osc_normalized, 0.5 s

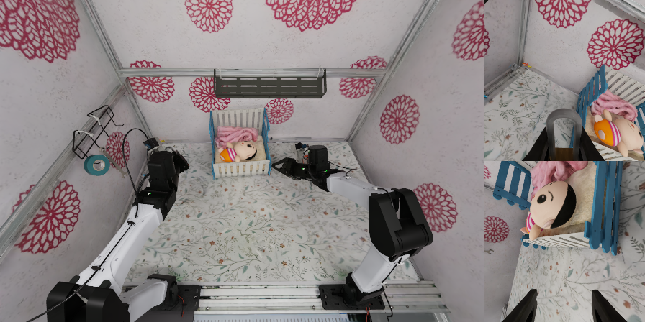R 449 -100 144, 51 71 -48, 19 -64 -75, 56. L 407 307 280, 93 20 -30, 30 -88 36, 28. Camera -57 52 804, 64 1 -77, 0 -100 -1

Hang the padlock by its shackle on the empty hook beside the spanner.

[0.114, -0.334, -0.151, -0.409, 0.211, -0.109, -0.21, 0.150, 0.297, 0.038, 0.247, 0.046, 0.495, 1.00]
